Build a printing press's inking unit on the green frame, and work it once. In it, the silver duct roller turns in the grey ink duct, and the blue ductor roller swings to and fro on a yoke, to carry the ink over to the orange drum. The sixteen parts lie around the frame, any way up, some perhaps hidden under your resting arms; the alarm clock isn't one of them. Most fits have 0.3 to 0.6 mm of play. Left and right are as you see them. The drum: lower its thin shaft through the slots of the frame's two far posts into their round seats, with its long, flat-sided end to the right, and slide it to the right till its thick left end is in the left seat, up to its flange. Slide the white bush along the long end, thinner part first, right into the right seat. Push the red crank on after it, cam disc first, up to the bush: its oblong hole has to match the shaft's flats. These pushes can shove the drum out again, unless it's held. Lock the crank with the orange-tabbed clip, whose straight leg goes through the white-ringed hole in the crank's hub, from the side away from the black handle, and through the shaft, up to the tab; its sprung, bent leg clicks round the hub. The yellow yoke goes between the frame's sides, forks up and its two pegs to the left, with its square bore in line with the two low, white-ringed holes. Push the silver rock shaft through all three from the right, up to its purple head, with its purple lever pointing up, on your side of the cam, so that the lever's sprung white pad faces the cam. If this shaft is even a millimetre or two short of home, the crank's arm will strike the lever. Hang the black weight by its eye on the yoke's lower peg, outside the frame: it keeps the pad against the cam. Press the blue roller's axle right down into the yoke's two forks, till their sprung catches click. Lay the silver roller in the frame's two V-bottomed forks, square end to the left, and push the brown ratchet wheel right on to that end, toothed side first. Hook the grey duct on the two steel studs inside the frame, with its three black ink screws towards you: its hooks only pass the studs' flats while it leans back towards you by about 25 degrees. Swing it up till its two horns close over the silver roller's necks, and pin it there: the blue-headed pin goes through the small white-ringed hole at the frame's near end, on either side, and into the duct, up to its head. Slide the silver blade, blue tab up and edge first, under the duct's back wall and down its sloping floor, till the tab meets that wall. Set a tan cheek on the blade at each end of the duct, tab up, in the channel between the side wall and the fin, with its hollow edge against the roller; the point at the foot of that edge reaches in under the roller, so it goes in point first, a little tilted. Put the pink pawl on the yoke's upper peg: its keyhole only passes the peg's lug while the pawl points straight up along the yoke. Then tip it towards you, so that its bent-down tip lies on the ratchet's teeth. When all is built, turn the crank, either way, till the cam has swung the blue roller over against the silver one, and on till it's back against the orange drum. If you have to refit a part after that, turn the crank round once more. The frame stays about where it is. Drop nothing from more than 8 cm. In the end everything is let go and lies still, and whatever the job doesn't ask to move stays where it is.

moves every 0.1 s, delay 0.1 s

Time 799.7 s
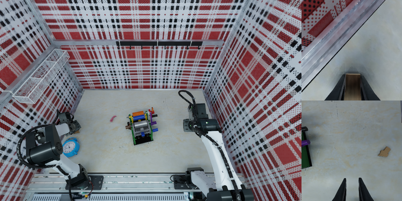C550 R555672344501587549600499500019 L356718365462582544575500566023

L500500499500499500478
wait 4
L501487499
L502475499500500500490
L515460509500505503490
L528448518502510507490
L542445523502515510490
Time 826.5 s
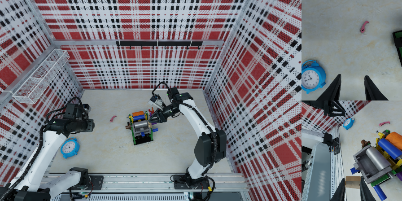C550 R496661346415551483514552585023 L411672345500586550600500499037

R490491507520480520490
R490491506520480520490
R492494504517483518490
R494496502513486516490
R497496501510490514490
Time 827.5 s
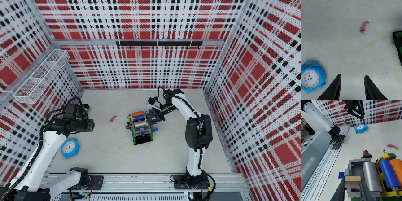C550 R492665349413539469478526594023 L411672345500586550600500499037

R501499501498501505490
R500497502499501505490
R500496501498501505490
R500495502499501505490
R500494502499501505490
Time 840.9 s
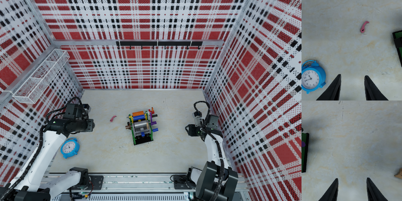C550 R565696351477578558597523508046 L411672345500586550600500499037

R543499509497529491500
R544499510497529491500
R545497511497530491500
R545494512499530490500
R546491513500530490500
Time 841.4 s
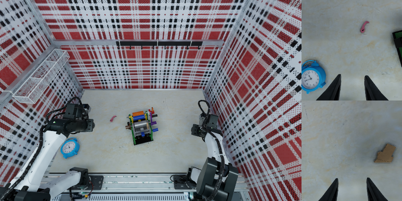C550 R576701350501587550596514474046 L411672345500586550600500499037

R545491513500529490500
R545491513499529490500
R542495515500526490500
R537497515502521491500
R532499514503517492500
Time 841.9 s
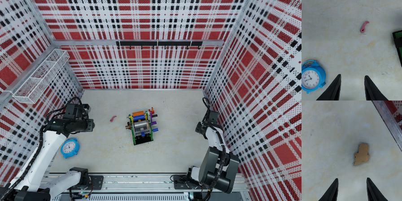C550 R588705351520591538585503448046 L411672345500586550600500499037

R526494514505513493500
R523491517507509493500
R520490519508506494500
R518491519508505494500
R517492519508504494500
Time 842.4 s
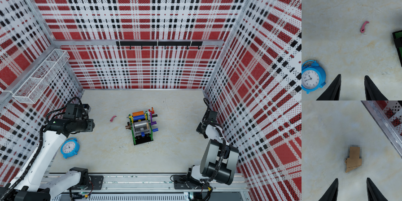C550 R591709351525591533581500441046 L411672345500586550600500499037

R516492518508504495500
R516493518507503495500
R515493516507503495500
R513492515507503495500
R512489514507503495500
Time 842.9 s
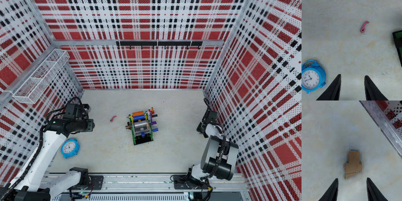C550 R593711353526590534580500441046 L411672345500586550600500499037

R512489512507503495500
R511489511506503496500
R511490510506503496500
R511490510505503496500
R511490510505503496500
R510490510505503496500
R511489510506503496500
R511489510506503496500
R511489510506503496500
R510489510506503496500
R510489510506503496500
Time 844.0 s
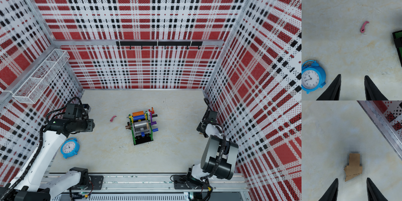C550 R593711354526590535580500440046 L411672345500586550600500499037

R509490509505502496500
R508490508504502496500
R508491507504502497500
R508491507504502497500
R508491507504502497500
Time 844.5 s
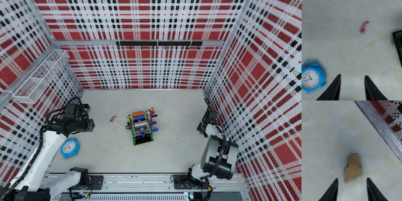C550 R594710355527589536580500440046 L411672345500586550600500499037

R507491508504502497500
R507491508504502497500
R507491508504502497500
R507491508504502497500
R507491508504502497500
R507491507504501497500
R505493506503501498500
R503495504
R502497502
R502497502
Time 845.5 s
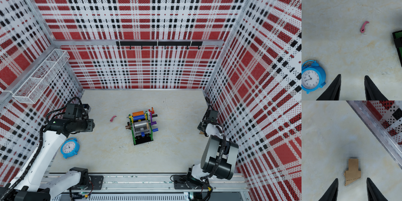C550 R595709356529588538579500439046 L411672345500586550600500499038

R501498501
R501498501
R505506505
R508513509501501499500
R508514509
R508514508
R507510508
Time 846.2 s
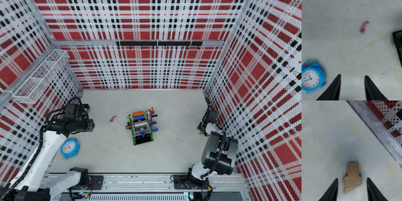C550 R597713358530588537579499438046 L411672345500586550600500499038

R507510507
R505511506
R504507504
R503506503
R503507503
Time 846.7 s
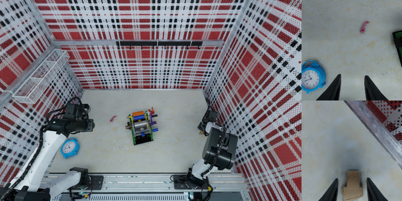C550 R599716360531587538578500437046 L411672345500586550600500499038

R503509503
R503510503
R502508502
R501505502
R500503501
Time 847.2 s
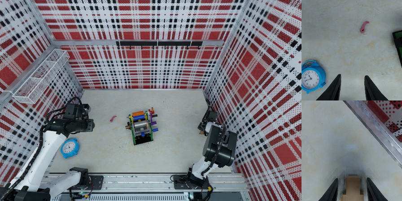C550 R600718362531587538578500437046 L411672345500586550600500499038

R500502500
R500502499
R500503499
R499503499
R499503499
R499503499
R499503499
R499503499
R499503499
R499503499
R499503499
R499502499
R499502499
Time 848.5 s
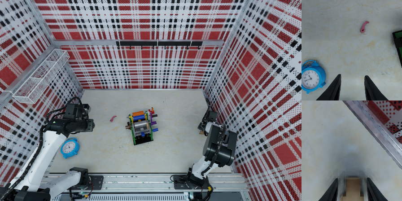C550 R600718362531587538578500437046 L411672345500586550600500499038

R499502499
R499501499
R499501499
R499501499
R499501499
R499501499
R499501499
R498501499
R498501499
R498501499
R498502498500501501500
R497503497499501502500
R497503497
R497503497
R498502498
R498502498500501501500
R499502498
R499502498
R499502498
R499502498
R499502498
R499501499
hold
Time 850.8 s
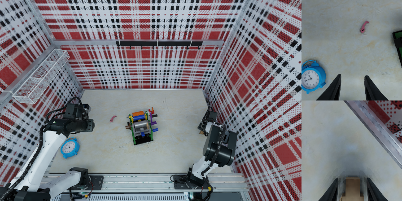C550 R600719361531587538578500437046 L411672345500586550600500499038

hold
R500500500500500500460
R500500500500500500460
R499500500500500500474
R500500500500500500477
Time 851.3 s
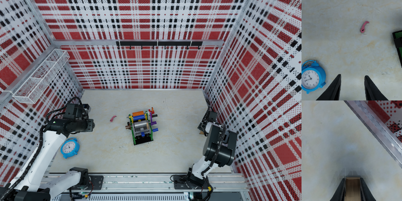C550 R600719361531587538578500437023 L411672345500586550600500499038

R500500500500500500477
R500500500500500500477
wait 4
R499487501
R498473501500499500490
R487458515504494498490
R478445531509488495490
R466440543512483494490
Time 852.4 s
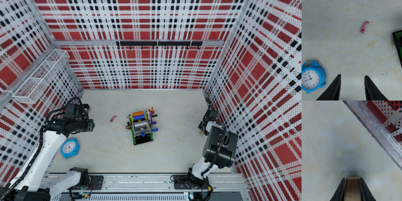C550 R599712364530586540579500439023 L411672345500586550600500499038

R457442546513480494490
R451445542512479494490
R449446538512479494490
R445445534512479495490
R442443531513478495490
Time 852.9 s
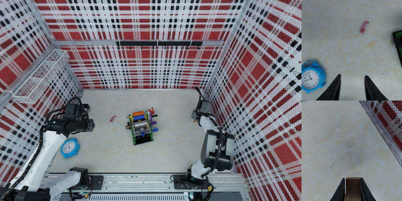C550 R580696380522578558592502461023 L411672345500586550600500499038

R447448524512481496490
R452453518510483497490
R457458514509485497490
R468465510508488497490
R466465508508488498490
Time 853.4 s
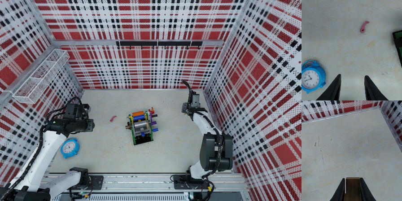C550 R563685388511572568598503481023 L411672345500586550600500499038

R463463507508487498490
R457458508509485498490
R464461507509487498490
R464463503509488499490
R462464501508487499490
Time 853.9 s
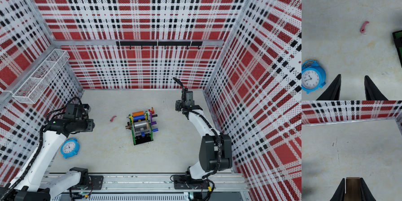C550 R550680390502569572600502495023 L411672345500586550600500499038

R454461501509485499490
R462463501509487499490
R462464499508488499490
R461465496508487499490
R454463495508485499490
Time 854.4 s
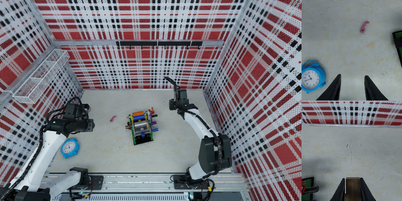C550 R536674390492567574600502509023 L411672345500586550600500499038

R463466496508488500490
R463468494507488500490
R462469492507487500490
R454468489507485500490
R462470491507487500490
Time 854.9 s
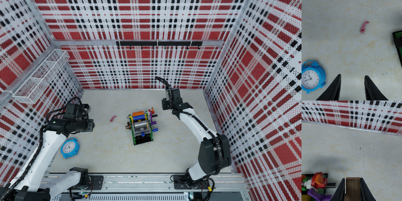C550 R521669388480564574597501525023 L411672345500586550600500499038

R462472489506488500490
R461474488506487500490
R454474485505485500490
R463477488505488500490
R463480487504488500490
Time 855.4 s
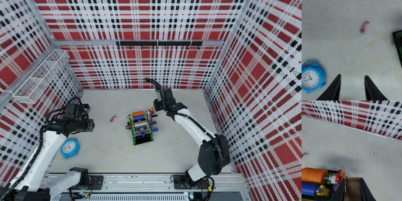C550 R506664383469562572592501539023 L411672345500586550600500499038

R462485485503487500490
R455486481503485499490
R463486485503487500490
R463488483503488499490
R463490482502488499490
